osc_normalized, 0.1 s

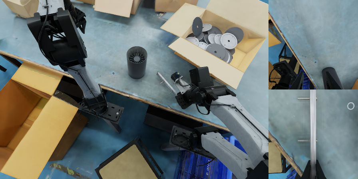R 169 -109 51, 23 28 -93, 80 -59 2, 9. L 243 409 202, 2 -3 -100, 94 -35 3, 39. Camera -127 4 703, 37 14 -92, 34 -94 -1

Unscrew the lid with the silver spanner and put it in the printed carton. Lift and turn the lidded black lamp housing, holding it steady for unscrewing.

[-0.002, -0.003, -0.026, 0.000, 0.003, 0.005, 1.00, 0.000, 0.000, 0.000, 0.000, 0.000, 0.000, 0.17]
